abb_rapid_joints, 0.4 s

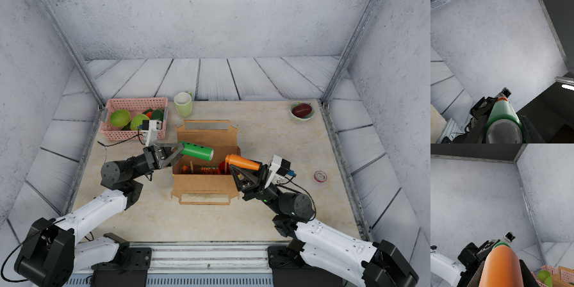R joints 46 50 16 70 -12 26, 171 -79 386, 41 71 58, 91 -33 -23, 29. L joints -25 68 31 73 48 -91, 224 62 384, 18 -90 39, -51 26 82, 35. Camera -140 -36 950, 55 1 -83, 0 -100 -2
T_ROB_R: MoveAbsJ [45.7,49.6,16.2,69.8,-12.0,25.5], vmax, fine, tool0;
T_ROB_R: g_MoveTo 29.5;
T_ROB_L: MoveAbsJ [-24.7,68.1,31.0,73.4,47.9,-91.5], vmax, fine, tool0;
T_ROB_L: g_MoveTo 34.5;

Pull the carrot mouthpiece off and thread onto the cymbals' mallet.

T_ROB_R: MoveAbsJ [44.2,43.5,21.4,43.8,-13.7,17.6], vmax, fine, tool0;
T_ROB_R: g_MoveTo 0.0;
T_ROB_L: MoveAbsJ [-22.1,53.6,30.7,45.5,44.6,-71.8], vmax, fine, tool0;
T_ROB_L: g_MoveTo 0.0;
